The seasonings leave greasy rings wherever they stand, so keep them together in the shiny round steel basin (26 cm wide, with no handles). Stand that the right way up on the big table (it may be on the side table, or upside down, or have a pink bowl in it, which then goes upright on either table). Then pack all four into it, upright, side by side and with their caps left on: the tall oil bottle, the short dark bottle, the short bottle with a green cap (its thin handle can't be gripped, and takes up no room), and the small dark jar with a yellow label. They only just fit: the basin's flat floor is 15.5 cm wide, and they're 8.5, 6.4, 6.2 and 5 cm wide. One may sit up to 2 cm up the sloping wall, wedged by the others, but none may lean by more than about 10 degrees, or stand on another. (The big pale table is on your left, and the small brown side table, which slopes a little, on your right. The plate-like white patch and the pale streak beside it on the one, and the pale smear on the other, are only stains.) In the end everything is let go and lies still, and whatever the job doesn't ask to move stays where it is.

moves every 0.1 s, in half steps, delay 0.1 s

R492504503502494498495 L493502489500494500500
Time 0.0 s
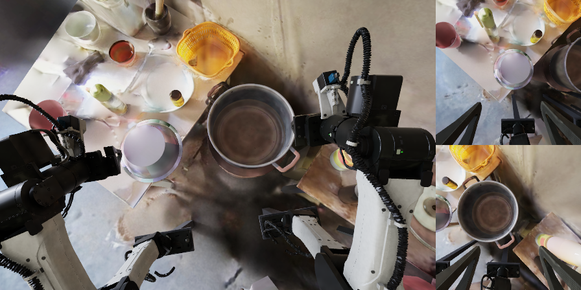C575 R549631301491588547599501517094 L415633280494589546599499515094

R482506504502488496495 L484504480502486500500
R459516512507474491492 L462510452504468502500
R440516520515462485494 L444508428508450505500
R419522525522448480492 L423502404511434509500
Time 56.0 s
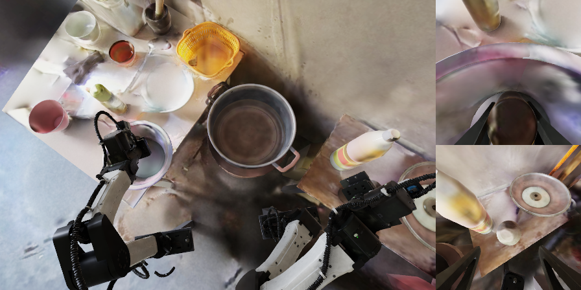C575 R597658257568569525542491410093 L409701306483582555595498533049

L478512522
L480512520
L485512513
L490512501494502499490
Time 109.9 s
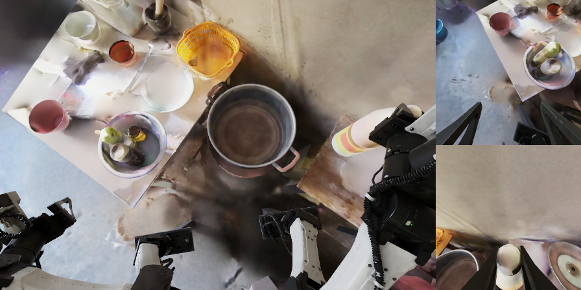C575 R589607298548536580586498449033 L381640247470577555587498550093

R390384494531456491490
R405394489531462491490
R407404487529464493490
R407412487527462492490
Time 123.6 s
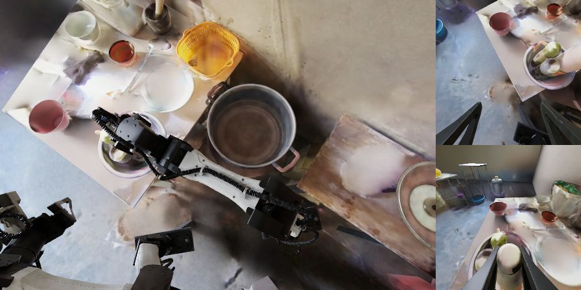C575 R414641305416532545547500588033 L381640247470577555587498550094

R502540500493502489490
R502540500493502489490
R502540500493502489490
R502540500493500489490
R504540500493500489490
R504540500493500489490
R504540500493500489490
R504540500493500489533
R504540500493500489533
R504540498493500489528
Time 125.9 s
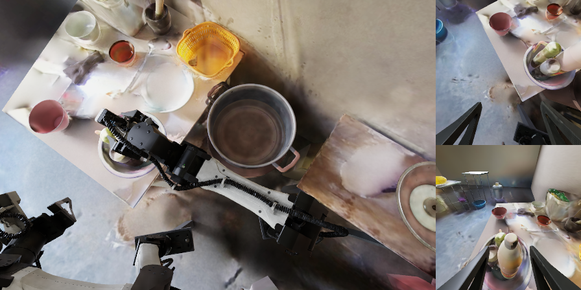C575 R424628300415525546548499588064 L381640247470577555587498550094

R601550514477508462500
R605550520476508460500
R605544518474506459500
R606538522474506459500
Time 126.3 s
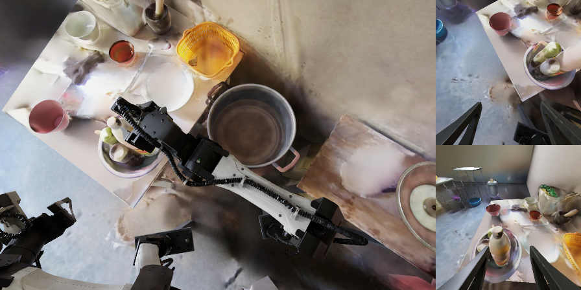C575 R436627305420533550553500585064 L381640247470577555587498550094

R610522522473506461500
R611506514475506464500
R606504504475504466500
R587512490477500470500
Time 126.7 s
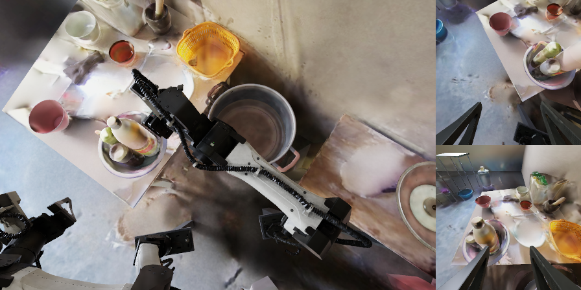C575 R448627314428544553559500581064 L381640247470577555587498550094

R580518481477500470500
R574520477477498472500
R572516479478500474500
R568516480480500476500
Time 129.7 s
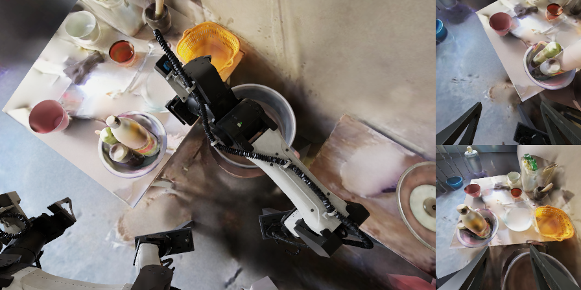C575 R465623318437558551563499578064 L381640247470577555587498550094

R518526480487498489500
R518524482489498489500
R516524481489498491500
R516524481489500491500
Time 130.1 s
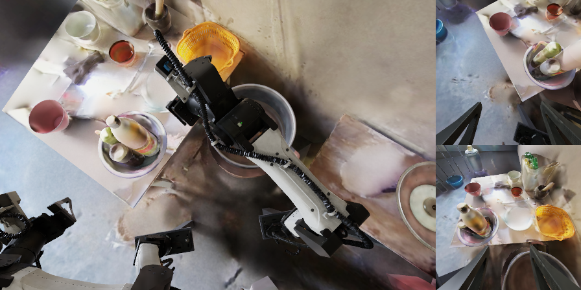C575 R465624318437559551562499578064 L381640247470577555587498550094

R516522481489500491500
R516524481489500491500
R516524481489500491500
R516522481489500491500
R516522481489500491500
R516522481489500491500
R516522481489500491500
R516524481489500491500
R516522483489500491500
R513516485491500493500
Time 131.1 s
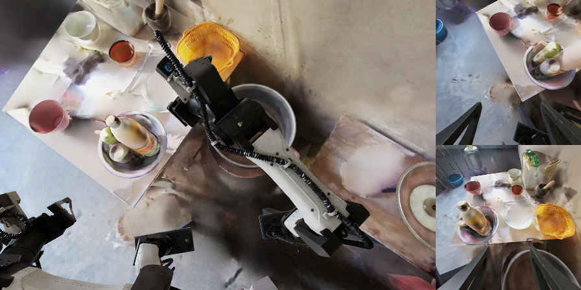C575 R465625318438561550562500578064 L381640247470577555587498550094

R511512487492500495500
R509510489494500495500
R509508489494500495500
R509508491494500495500
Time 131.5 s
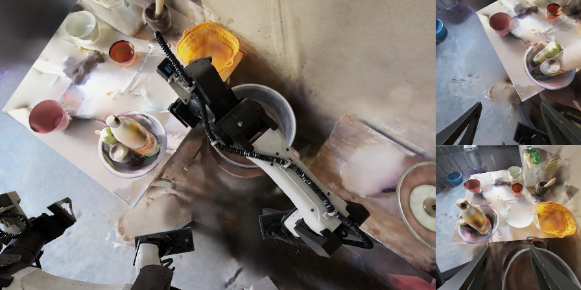C575 R466625317439562549562500578064 L381640247470577555587498550094

R509508491494500495500
R509508491494500495500
R507508491
R509508491
R507508491
R507508491
R507508491
R507508491
R507508491
R507508493
R507506493
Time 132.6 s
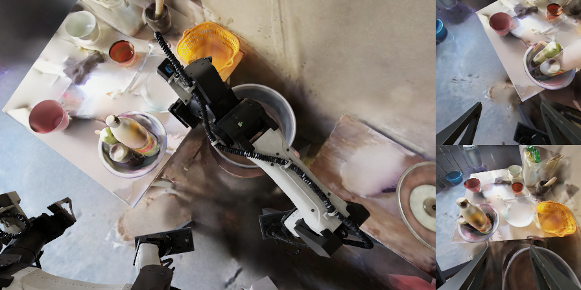C575 R466626317439563548562500578064 L381640247470577555587498550094

R505504494
R502504496
R502504496
R502502496
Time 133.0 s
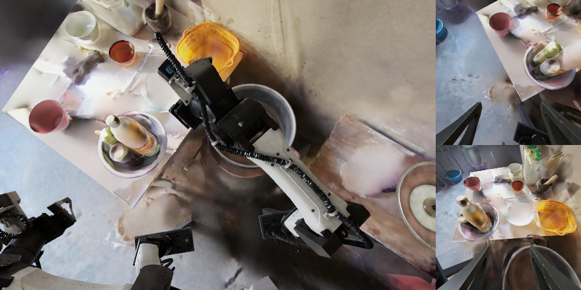C575 R467626316440564548562500578064 L381640247470577555587498550094

R502502498
R502502496
R502502496
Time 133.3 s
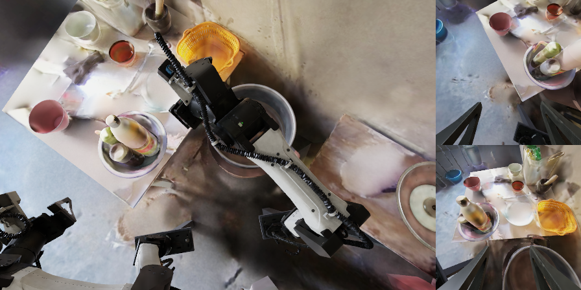C575 R467626316440564548562500578064 L381640247470577555587498550094

done
